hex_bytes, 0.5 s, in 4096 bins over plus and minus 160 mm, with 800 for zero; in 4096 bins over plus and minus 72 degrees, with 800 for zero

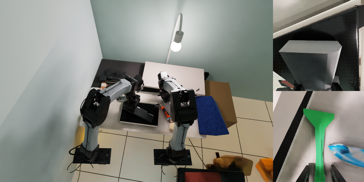R 203 914 479, 24 97 9, 35 0 -94, 36. L -24 880 396, 13 97 -21, 46 13 88, 42. Camera 931, -1 86 52, 100 1 0

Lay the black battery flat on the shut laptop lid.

800800800800800800ABD7F38048168037F57FCFE2
